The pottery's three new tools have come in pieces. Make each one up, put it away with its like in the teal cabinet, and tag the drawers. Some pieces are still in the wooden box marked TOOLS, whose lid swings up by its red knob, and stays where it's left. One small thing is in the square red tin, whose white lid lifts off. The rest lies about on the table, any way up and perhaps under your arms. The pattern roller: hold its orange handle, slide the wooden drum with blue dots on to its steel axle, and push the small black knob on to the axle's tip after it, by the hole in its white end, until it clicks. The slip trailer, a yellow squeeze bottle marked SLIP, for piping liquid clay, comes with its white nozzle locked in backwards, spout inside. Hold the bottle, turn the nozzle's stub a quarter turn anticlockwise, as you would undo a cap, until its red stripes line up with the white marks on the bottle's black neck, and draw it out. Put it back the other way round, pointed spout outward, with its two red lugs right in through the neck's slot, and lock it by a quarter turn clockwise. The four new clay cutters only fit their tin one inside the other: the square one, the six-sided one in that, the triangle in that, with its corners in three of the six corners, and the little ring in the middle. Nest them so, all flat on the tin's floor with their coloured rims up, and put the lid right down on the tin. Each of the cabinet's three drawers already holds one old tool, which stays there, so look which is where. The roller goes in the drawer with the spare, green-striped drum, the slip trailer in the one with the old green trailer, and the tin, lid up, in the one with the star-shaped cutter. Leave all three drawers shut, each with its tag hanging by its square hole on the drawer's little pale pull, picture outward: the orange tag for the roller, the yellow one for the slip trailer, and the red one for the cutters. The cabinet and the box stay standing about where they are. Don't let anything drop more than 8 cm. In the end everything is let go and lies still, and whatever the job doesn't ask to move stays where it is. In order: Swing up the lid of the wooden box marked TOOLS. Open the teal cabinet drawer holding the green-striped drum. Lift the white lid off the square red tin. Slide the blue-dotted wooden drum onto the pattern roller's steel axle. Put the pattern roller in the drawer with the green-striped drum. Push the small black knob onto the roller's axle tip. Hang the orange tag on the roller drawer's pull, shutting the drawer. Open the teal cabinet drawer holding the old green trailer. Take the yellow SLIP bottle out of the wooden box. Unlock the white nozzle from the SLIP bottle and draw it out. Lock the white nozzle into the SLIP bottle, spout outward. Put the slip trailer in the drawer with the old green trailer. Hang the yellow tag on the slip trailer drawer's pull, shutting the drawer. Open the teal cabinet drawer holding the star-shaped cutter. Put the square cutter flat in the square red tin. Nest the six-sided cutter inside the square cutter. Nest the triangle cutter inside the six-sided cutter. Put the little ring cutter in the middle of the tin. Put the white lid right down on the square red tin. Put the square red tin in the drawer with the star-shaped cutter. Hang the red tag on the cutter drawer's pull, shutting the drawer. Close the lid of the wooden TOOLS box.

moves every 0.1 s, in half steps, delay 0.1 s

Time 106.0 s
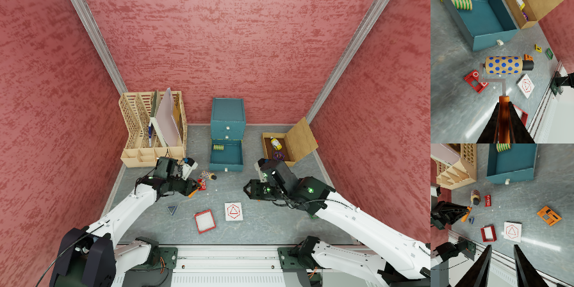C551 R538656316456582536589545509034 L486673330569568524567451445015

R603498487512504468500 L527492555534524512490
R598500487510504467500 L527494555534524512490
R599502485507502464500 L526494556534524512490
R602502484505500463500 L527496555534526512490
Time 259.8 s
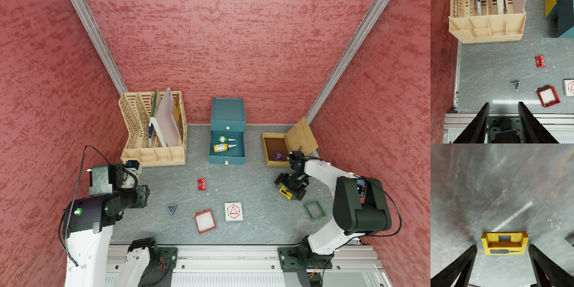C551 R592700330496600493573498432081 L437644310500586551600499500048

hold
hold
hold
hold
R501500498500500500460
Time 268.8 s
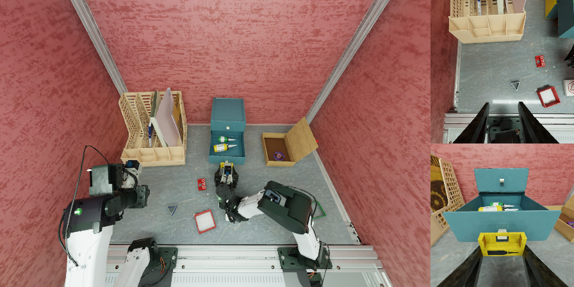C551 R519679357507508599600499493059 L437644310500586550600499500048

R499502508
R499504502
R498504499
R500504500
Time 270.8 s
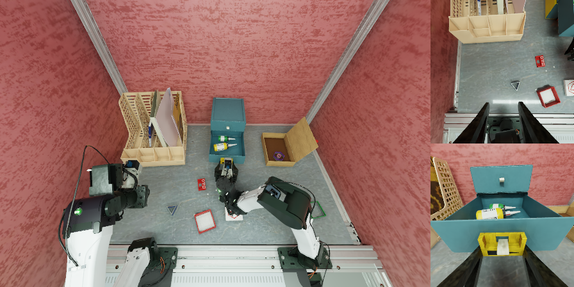C551 R519679366507509599600501493059 L437644310500586550600499500048

R497512565496494492490
R496514569496494492490
R495514571496494492490
R501514579496496492490
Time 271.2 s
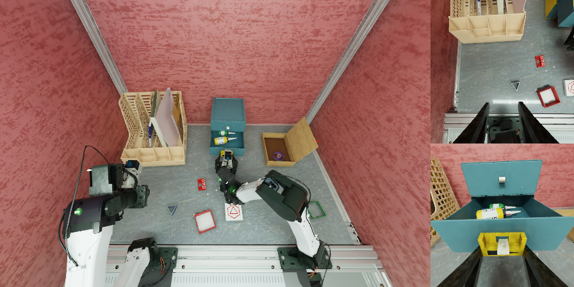C551 R519679377506509599600501494059 L437644310500586550600499500048

R502516582495496490490
R500516575495496490490
R502514569496498492490
R503512561498498493490
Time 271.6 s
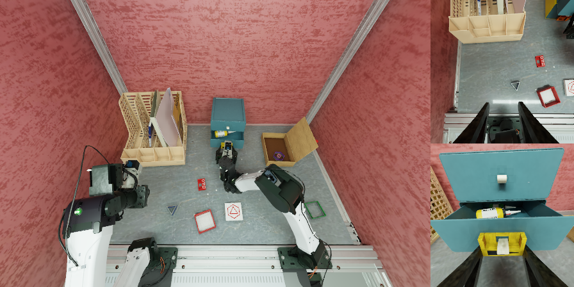C551 R520679390506509599600501493059 L437644310500586550600499500048

R502510554
R503510544499500496490
R503510537
R502510530
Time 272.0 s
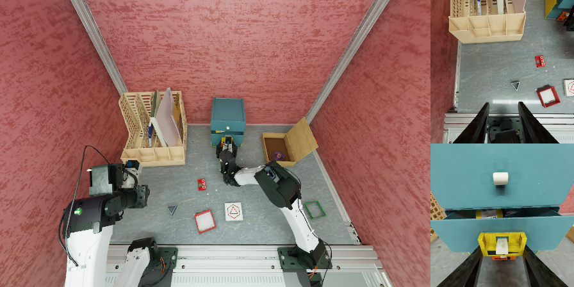C551 R521679399507509599600501493059 L437644310500586550600499500048

R503510527
R504510518
R502510518
R502510518
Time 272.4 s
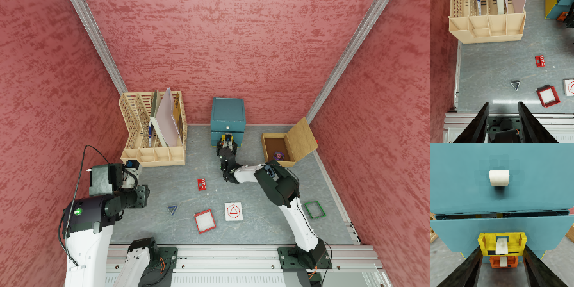C551 R521679402507509599600501493059 L437644310500586551600499500048

R503510520
R504510523
R505510517
R502510511
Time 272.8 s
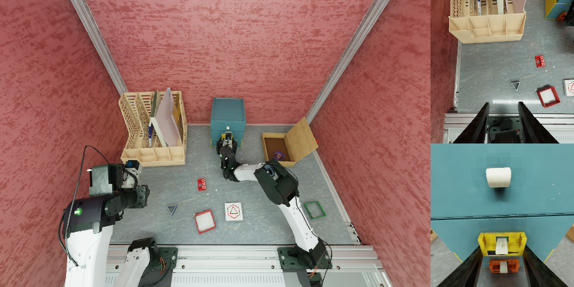C551 R521679405507509599600501493059 L437644310500586551600499500048

R502512507
R502510505
R502510505
R502510505
R502510505
R505510504
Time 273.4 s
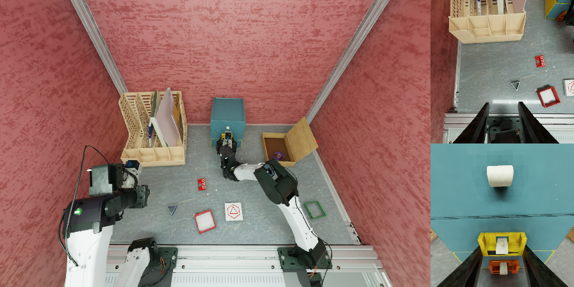C551 R521679405507509599600500493059 L437644310500586551600499500048

R505508504
R506504502
R504500501
hold
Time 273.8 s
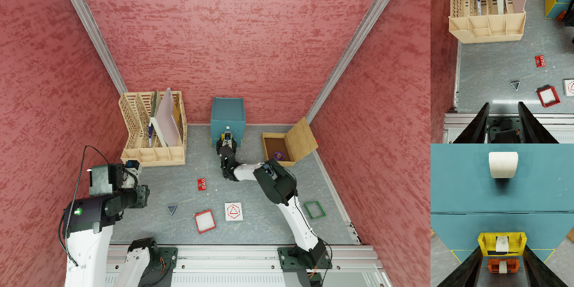C551 R521681405507510599600499493059 L437644310500586551600499500048

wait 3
R502498501502502501518
R500498500502502501518
R500498500502502501516
R495496496
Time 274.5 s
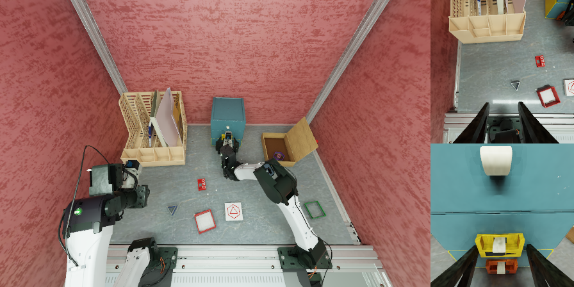C551 R522681406507510599600498493075 L437644310500586551600499500048

R491494495
R493496495
R495490479
R498486465503502503500
R498486452
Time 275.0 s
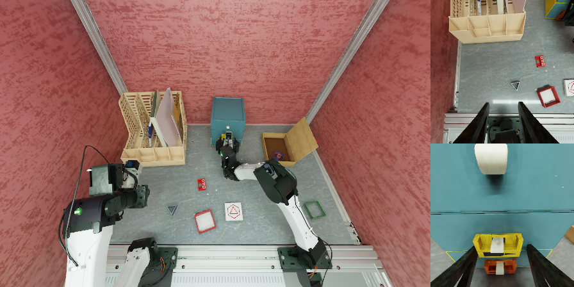C551 R523681406508510599600498492075 L437644310500586551600499500048

R495480460
R493458466506500507500
R493442472509500510500
R496442471509500510500
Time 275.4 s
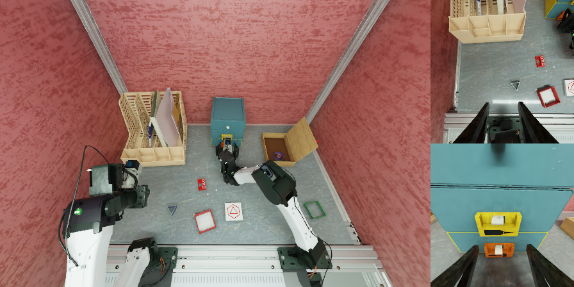C551 R523686401509512599600495492075 L437644310500586551600499500048

R494450470508498507500
R494458470506498507500
R494460470504498506500
R494458470506498507500
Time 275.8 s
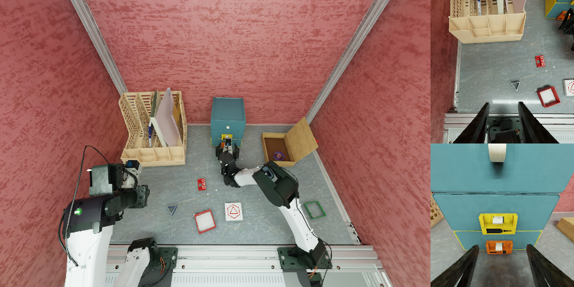C551 R523684398509511599600496492075 L437644310500586551600499500048

R494456476506498507500
R494458481505498508500
R496460488505498508500
R496462488506498507500
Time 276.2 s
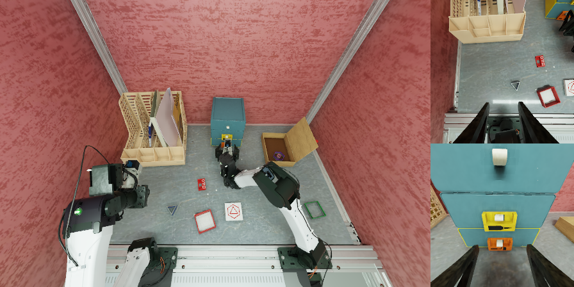C551 R522683396509511599600496492075 L437644310500586551600499500048

R496462488506498507500
R496462488506498507500
R497466490504500506500
R496476494504500506500
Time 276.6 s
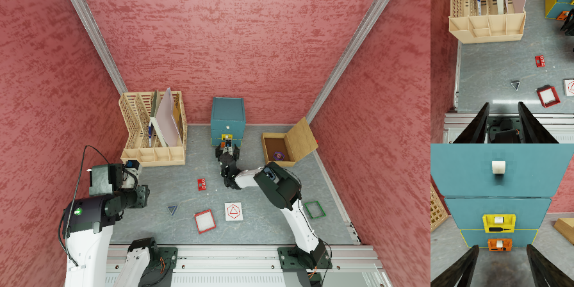C551 R522681395508510599600497492075 L437644310500586551600499500048

R499492497
R501506498
R503510499
R502508501
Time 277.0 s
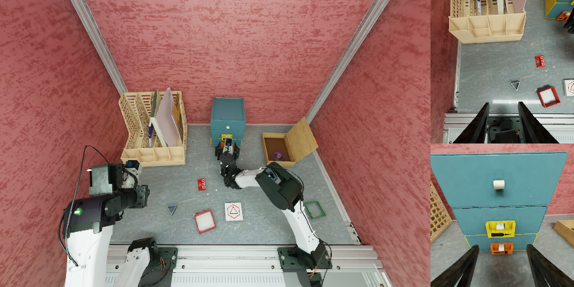C551 R521678394508508599600500492075 L437644310500586551600499500048

R500508500
R500506500
R500506500
R500506500
R500506500
R499506502
R500506500
R501490496488500493462
R502474490476500489462
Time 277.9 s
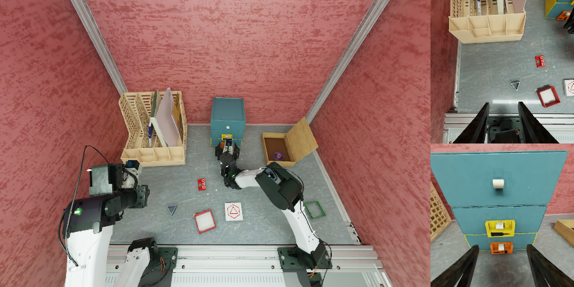C551 R522678394508509599600499492067 L437644310500586551600499500048

R497422490477498494480
R492368493485496501500
R488362521495496507500
R490388545500496506500
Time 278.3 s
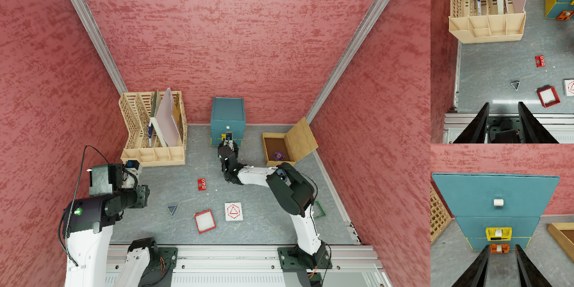C551 R522666393509516598600497492039 L437644310500586551600499500048

R494452538
R500502523491496495500
R504524512489498494500
R499520508491496495500
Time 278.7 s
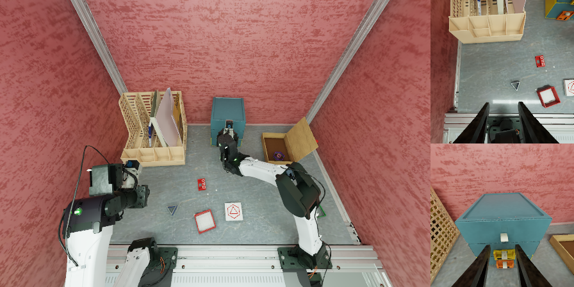C551 R520654397507514599600501492039 L437644310500586551600499500048

R497516508492498497500
R497512508494498498500
R499508508
R499508508
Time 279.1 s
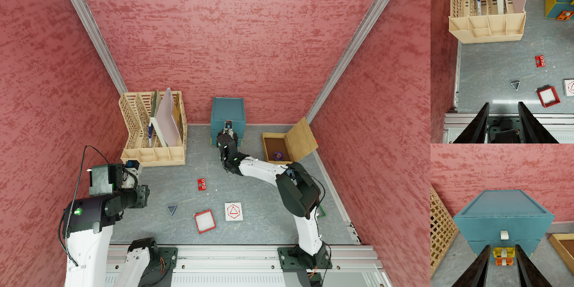C551 R520655397507517598600499493039 L437644310500586551600499500048

R501508504
R499506502
hold
hold
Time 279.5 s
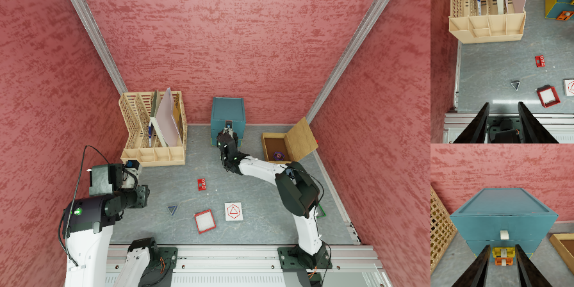C551 R520657398507518598600499493039 L437644310500586551600499500048

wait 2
R502500513
R503500522
R504502529500498500500
R506504519
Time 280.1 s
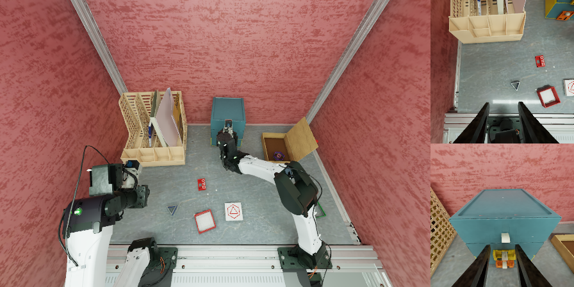C551 R520656400507517598600500493039 L437644310500586551600499500048

R505504517
R502504513
R500504517
R504506518
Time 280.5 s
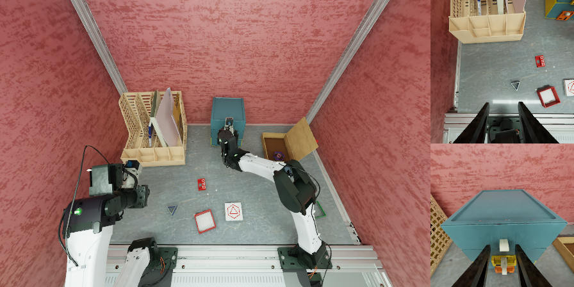C551 R520657403506517598600500494039 L437644310500586551600499500048

R506506519
R505506515499500496500
R502506507
R499504502
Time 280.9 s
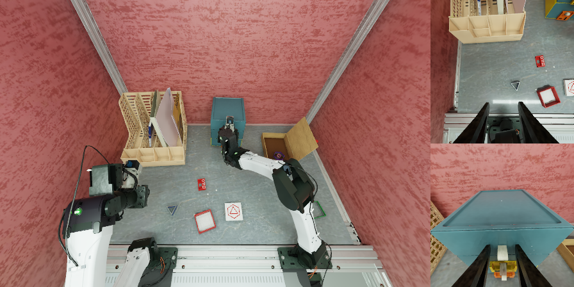C551 R521657406506518598600501493039 L437644310500586551600499500048

R500502500499500496494
R500500500499500496494
R500500500499500496488
R500500500501500496488
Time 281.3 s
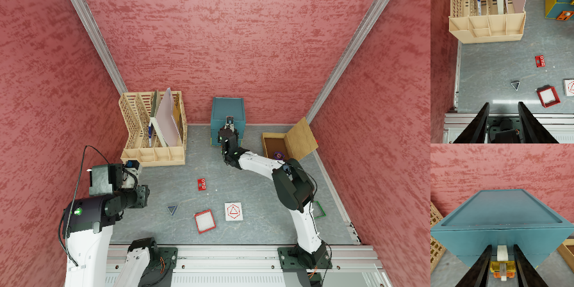C551 R521657406506518598600500493031 L437644310500586551600499500048

R500502500501500498488
R500502500501500498488
R500500500500500500489
R500498500500500500491
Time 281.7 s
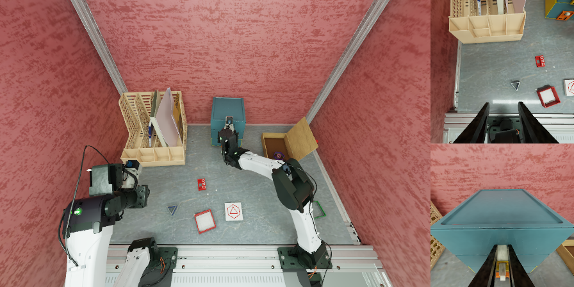C551 R521658406507518598600499494015 L437644310500586551600499500048

R500500500500500500492
R500498500502500501495
R500498500502500501495
R500500500500500500504
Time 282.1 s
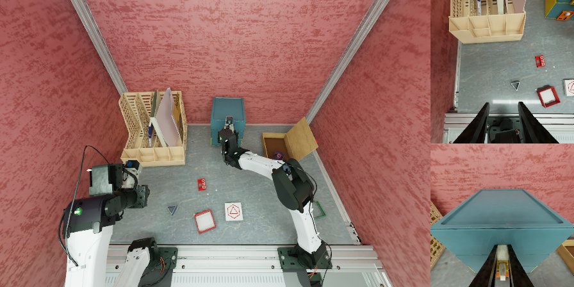C551 R521658406506518598600499494014 L437644310500586551600499500048

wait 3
R502496471503502503500
R504492442505506504500
R510492444503506503500
R509494429501508504500
